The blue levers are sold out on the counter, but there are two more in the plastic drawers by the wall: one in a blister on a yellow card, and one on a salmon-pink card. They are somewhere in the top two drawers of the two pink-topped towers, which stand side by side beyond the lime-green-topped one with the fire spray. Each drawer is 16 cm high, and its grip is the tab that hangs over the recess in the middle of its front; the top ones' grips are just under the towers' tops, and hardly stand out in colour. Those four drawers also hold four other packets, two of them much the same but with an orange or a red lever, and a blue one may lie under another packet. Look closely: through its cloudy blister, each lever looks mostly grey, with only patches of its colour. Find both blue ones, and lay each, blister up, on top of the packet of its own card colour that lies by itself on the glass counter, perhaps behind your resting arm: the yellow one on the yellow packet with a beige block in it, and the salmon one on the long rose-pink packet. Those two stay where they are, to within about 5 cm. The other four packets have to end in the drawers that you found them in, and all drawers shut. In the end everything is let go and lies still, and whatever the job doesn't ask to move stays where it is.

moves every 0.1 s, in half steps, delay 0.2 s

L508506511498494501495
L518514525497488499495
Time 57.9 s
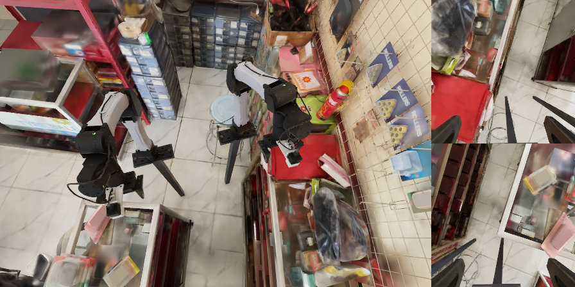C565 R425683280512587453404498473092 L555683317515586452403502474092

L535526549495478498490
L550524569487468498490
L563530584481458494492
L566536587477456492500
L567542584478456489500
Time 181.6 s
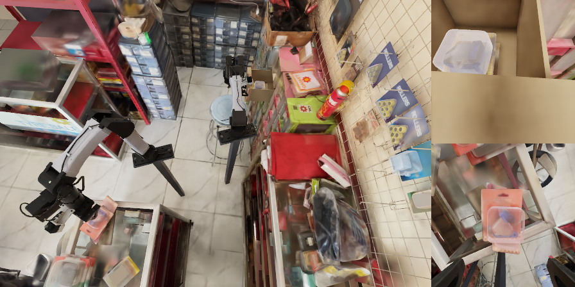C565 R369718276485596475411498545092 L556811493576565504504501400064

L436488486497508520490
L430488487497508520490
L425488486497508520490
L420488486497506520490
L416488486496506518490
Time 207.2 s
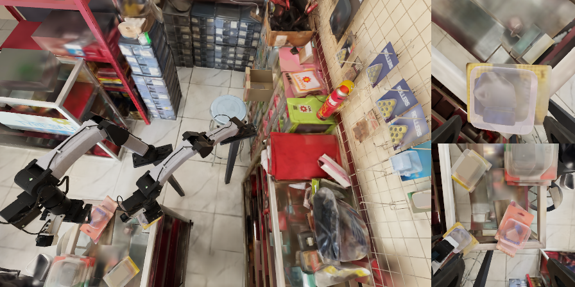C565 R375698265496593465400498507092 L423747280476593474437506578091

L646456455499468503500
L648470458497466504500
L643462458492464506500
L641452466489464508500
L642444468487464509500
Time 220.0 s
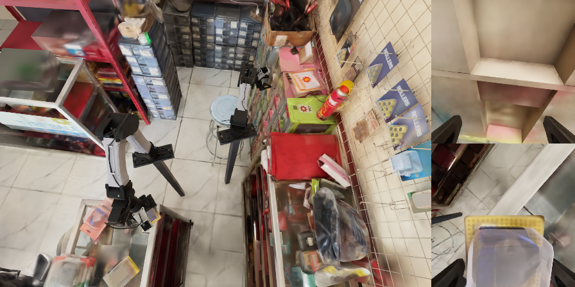C565 R420754275519595474422499438092 L598804510597524507509495400091

L621506454510512502500
L621506454510512502500
L620506453510514502500
L620504453512514501500
L621504452513514502500
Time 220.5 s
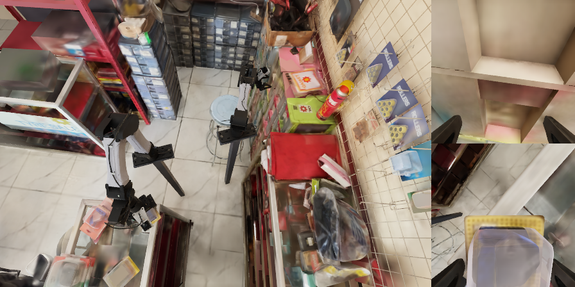C565 R420754275519595474422499438092 L598804510597524508509493401091

L621504454513514502500
L621504454513514502500
L620504453513514502500
L620504453513514502500
R498500501501500502495 L605504458513514502500
R498498501501500502495 L589504462513514502500
R498498501501500502490 L561504470513514502500
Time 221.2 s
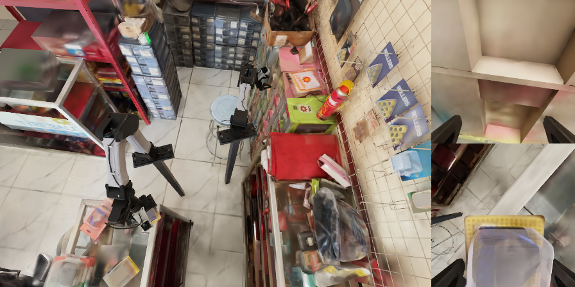C565 R420754275519595474422499438091 L598804510597523508510493401091

R498498501500500500490 L532504479513514502500
R498498501500500500490 L508504485511514503500
R498498501500500500490 L481504490507512501500
R498488501501500502490 L456506489503510501500
R498476501500500500490 L433508488502508499500
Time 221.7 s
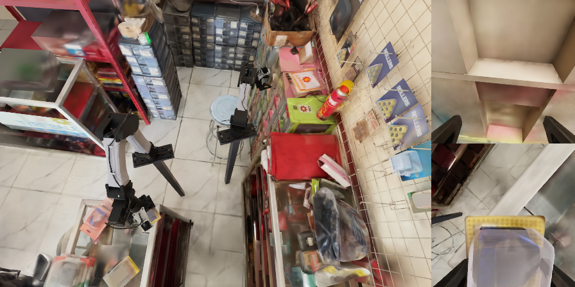C565 R420754275519595474422499438075 L599804510597524506507498400091

R499448498500500500490 L423510491
R498420496500502500490 L421508492
R495400478496512502495 L437510488
R492394464494522501495 L452516478495504498500
R488414452496538502495 L463524472492504498500
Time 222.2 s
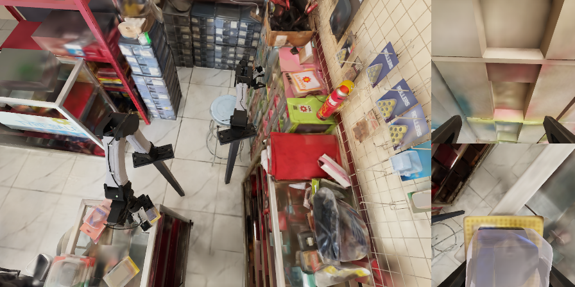C565 R420750275519595476422500438071 L588802512597525504504502400091

R483436446499552503505 L465530469492504498500
R480460436502562504500 L471532470492504498500
R477482426504570503500 L474528473491502496500
R473490419504574503500 L482524475489502497500
R470488414499576503500 L490522476489502497500
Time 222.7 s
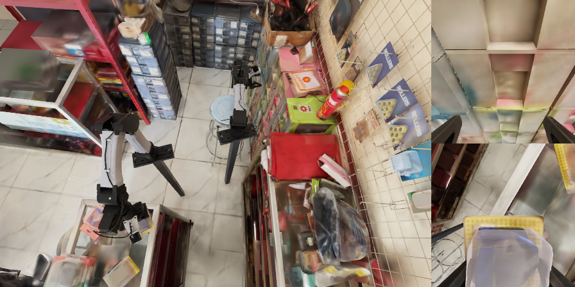C565 R419738264514594469410499456071 L581801512597525503503504400091

R467482409497578504500 L493522479492502498500
R467480407496580505500 L493524479491500496500
R467482409496580505500 L493524479491500496500
R468484413497580506500 L494524480491500496500
R468486418498578505500 L494524480492500498500
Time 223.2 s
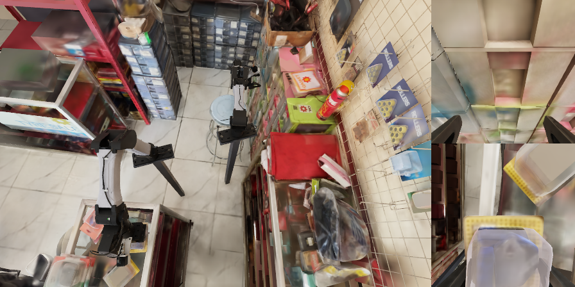C565 R416739248502595469400500496071 L580801511597525502502503400091

R467486420498578505500 L496522484493500499500
R467486429499574507500 L498510492
R467486438501570506500
R471488454501560506500
R472490465502552508500
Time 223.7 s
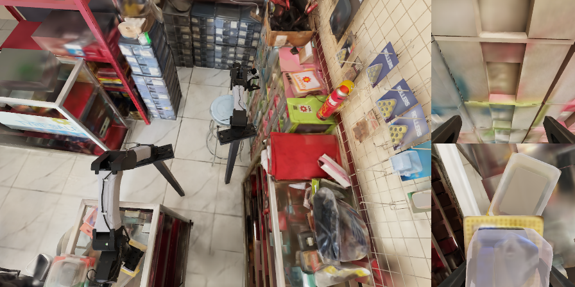C565 R412738231489595470407501538071 L579805508597524502502499400091

R475492479502542508500 L499496503
R478490480502536508500 L499496503
R480490488502528508500 L499496503
R481490490502524508500 L500496504
R483492498503518510500 L500496504
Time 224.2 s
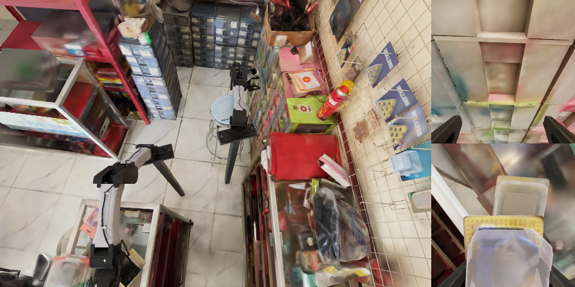C565 R410738223483595474420501559071 L579805508597524501502499400091

R484492499503514510500 L500496504
R485492501500510509500 L500496504
R485492501500508509500 L499496503
R484492499500506509500
R484490499500506509500
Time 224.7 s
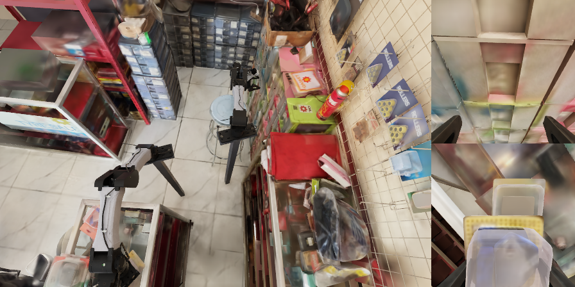C565 R410738222481595477424500564071 L579804508597524501502499400091

R487492498499504507500
R490494498498504505500
R496500500
hold
hold
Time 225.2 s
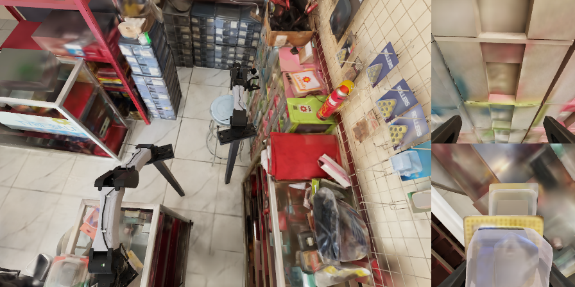C565 R408737222477595477425498566071 L579804508597524501502499400091

hold
hold
R484502486
R464504471
R451504463500496500500
R445506468
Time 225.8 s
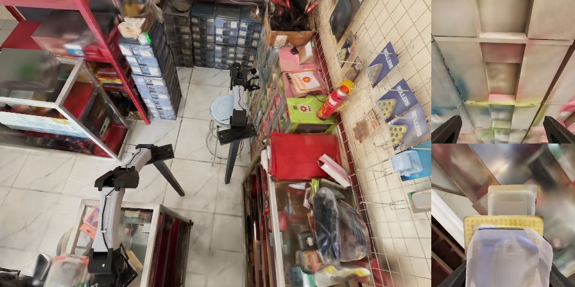C565 R408737221476594477426498567071 L579804508597524501502499400091

R445504482506496499500 L502496504
R465512494505496497500 L500496504
R484520504505494497500 L500496504
R495520512507494496500 L500496504
R498520508503494496500 L500496504
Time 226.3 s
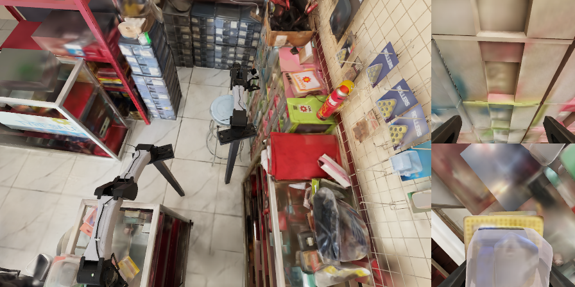C565 R400738214475594476426498568071 L579805508597524501502499400091

R496512502498494496500 L500496504
R496514500498494496500 L500496504
R495494491494494497500 L500496504
R495494491492496498500 L500496504
R495500491492496498500 L500496504
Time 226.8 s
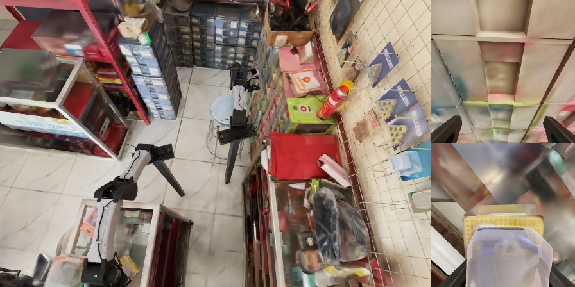C565 R400744217475595481426494567071 L579805508597524501502499400091

R495504491492496498500 L500496504
R495504491494496497500
R495504491494496497500
R495502491494496497500
R495502491494496497500
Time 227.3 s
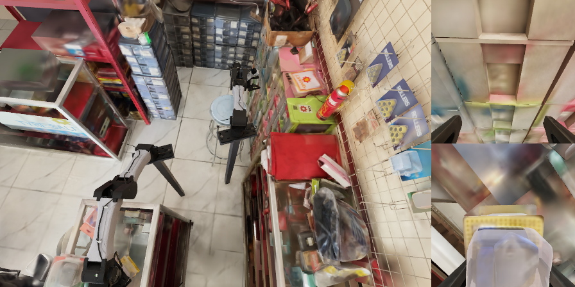C565 R400744217475595480426494567071 L579804508597524501502500400091

R495504491495496496500
R495502491495496496500
R495502491495496496500
R495502491495496496500
R495502491495496496500
R495502491495496496500
R495502491495496496500
R495502491495496496500
R495502491495496496500
R495502491495496496500
R495502491495496496500
R495502491495496496521
R495500491495496496521
R495500491495496496514
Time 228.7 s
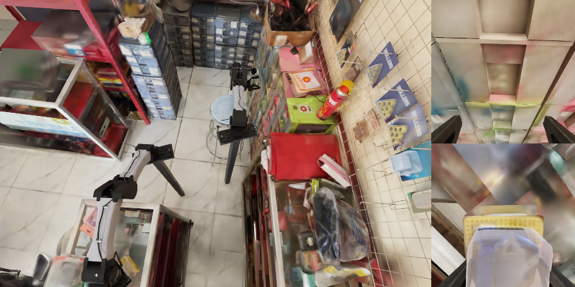C565 R400744217475595480426495567075 L579804508597524501502499400091

R495500496495496496500
R497488499
R501472502
R504442500
R508422502
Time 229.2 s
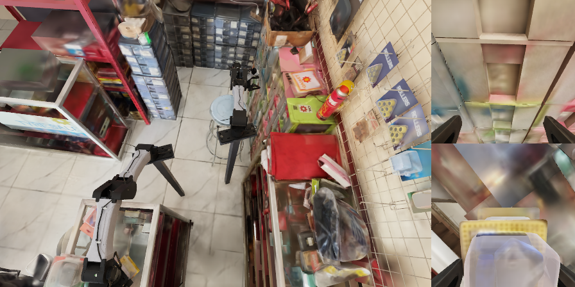C565 R400747216477595479425496566092 L579804508597524501502499400091

R510408506
R512410519
R516412539
R521408552
R521404557
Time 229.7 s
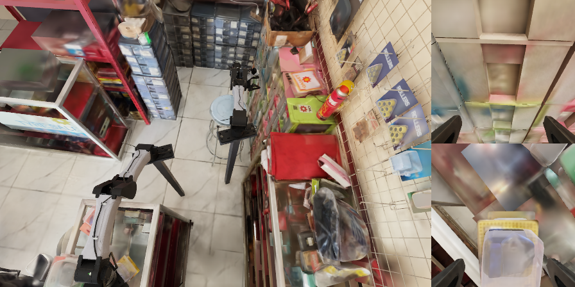C565 R399737215477594475424499565092 L579804508597524501502499400091

R518390551
R520394542
R519408535
R519432528
R518446522
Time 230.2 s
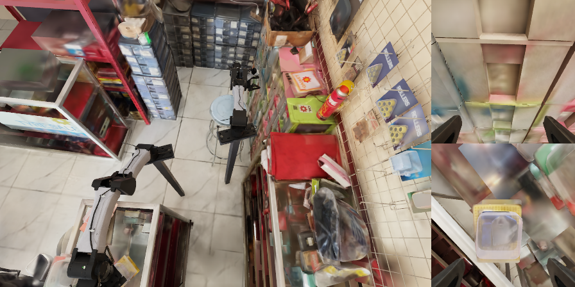C565 R400727221477595478424497565092 L579804508597524501502499400091

R517452516
R516452514
R515454512
R515456512
R515456510
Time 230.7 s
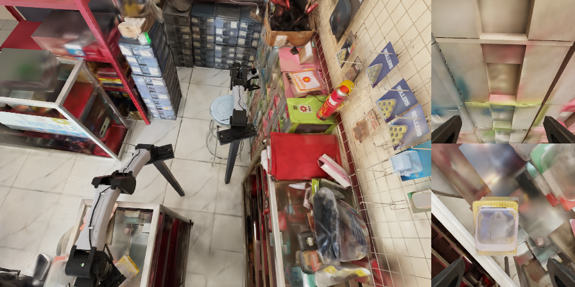C565 R400725223477595479424496565092 L579804508597524501502499400091

R508464507
R502478504
R496498502
R496510502
R497512499
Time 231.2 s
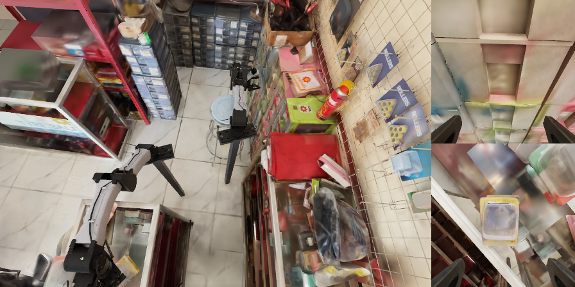C565 R403718224477594475424499565092 L579804508597524501502499400091

R497512499
R497512499
R497512499
R497512499
R497512499
R497512499
R497512499
R499510498
R499506498
R499506498
R499506498
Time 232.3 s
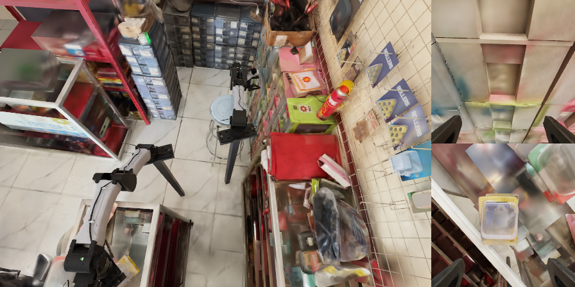C565 R403719225477595477424498565092 L579804508597524501502499400091

R499506498
R499504498
R499504498
R499504498
R499504498
R499504498
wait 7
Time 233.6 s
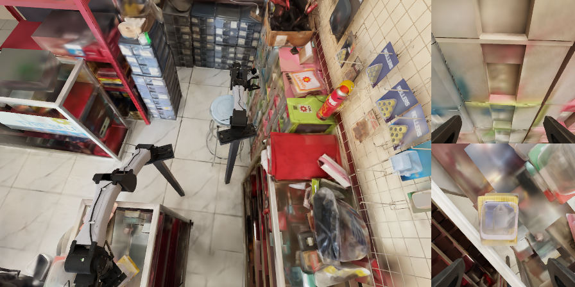C565 R403719225477595477424498565092 L579804508597524501502499400091

done
